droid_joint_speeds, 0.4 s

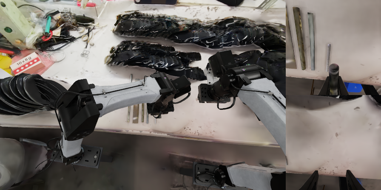R joints 20 86 70 -63 1 13, 282 -203 141, 18 4 -98, 12 -99 -2, 49. L joints -56 117 92 -63 0 -69, 224 -26 69, 2 -3 -100, 23 -97 4, 14. Camera -1 3 733, 40 7 -91, 15 -99 -1

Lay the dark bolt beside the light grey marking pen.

[-0.15, -0.05, 0.01, -0.05, -0.03, -0.15, 0.47, -0.07, 0.13, 0.01, 0.13, 0.01, 0.08, 1.00]
